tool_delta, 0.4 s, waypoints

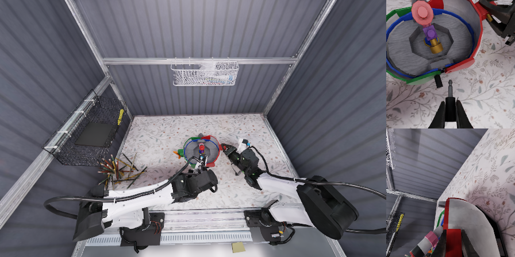R 175 650 406, -47 21 86, 43 90 1, 16. L 42 640 247, 29 69 66, 94 -9 -33, 11. Camera 792, -1 77 64, 100 1 0

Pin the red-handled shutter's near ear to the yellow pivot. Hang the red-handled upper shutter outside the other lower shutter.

R500500500500500500484 L481506522525518480489
